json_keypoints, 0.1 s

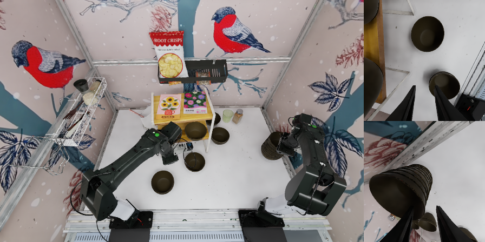R 286 -447 175, 24 -12 -96, -83 49 -27, 40. L 242 105 182, 18 -20 -96, -96 -23 -13, 35. Camera -119 51 897, 64 1 -77, -1 -100 -2
{"right": {"points": [256.6, -432.3, 290.6, 310.5, -461.8, 183.3, 260.9, -432.7, 167.0]}, "left": {"points": [221.1, 128.9, 297.3, 215.9, 98.8, 178.0, 269.0, 111.7, 185.1]}}

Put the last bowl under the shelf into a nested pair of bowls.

{"right": {"points": [249.3, -409.3, 331.7, 306.2, -434.3, 224.7, 254.3, -408.7, 208.1]}, "left": {"points": [212.8, 69.5, 270.7, 211.9, 58.5, 148.0, 264.1, 44.6, 161.5]}}
